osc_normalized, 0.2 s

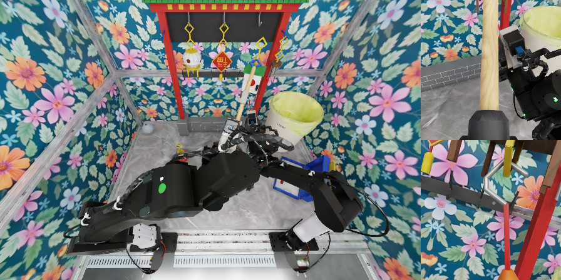R 458 -129 350, 95 1 32, -9 -95 30, 18. L 200 3 465, 89 -33 -32, -34 -94 1, 24. Camera -46 62 799, 62 0 -78, 0 -100 0

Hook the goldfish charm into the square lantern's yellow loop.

[-0.010, -0.014, -0.013, -0.005, 0.004, -0.002, 1.00, 0.000, 0.000, -0.002, 0.000, 0.000, 0.000, 1.00]
